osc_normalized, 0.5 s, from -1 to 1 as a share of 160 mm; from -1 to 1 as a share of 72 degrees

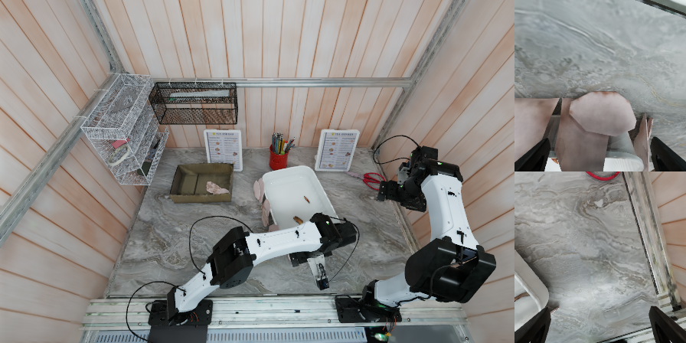R 294 -415 199, 24 -9 -97, -36 -93 0, 94. L 159 -108 88, 17 6 -98, -25 97 1, 91. Camera -110 52 879, 63 0 -78, -1 -100 -1

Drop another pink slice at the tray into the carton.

[0.000, 0.000, 0.000, 0.000, 0.000, 0.000, -1.00, 0.003, -0.001, 0.007, -0.008, 0.001, -0.001, -0.96]
